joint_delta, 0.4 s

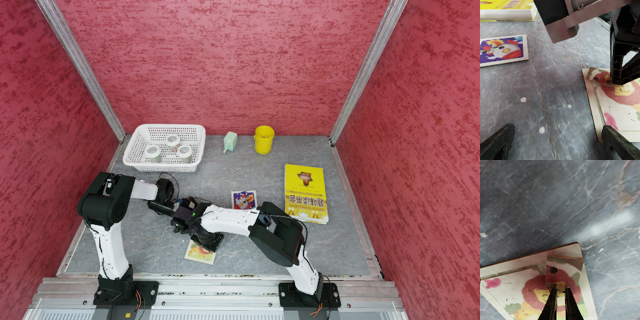R joints 66 118 84 -56 1 93, 157 42 18, 1 0 -100, -46 -89 0, 7. L joints -10 117 53 -31 67 95, 259 104 15, -19 -90 -40, -98 21 0, 93. Camera -118 -66 866, 63 0 -78, 1 -100 1

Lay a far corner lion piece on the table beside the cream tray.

R500488515466496499493 L500506495515472507501
